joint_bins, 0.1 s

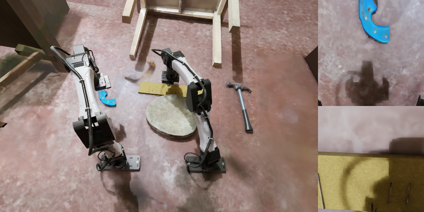R joints 23 138 128 -74 1 26, 454 -30 72, 9 3 -100, -6 -100 -4, 1. L joints 20 89 97 -85 0 0, 287 325 243, 21 9 -97, 34 -94 -1, 90. Camera -162 40 915, 48 -1 -88, 2 -100 2

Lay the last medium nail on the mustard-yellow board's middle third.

128 129 126 129 128 129 0 128 128 128 128 128 128 254
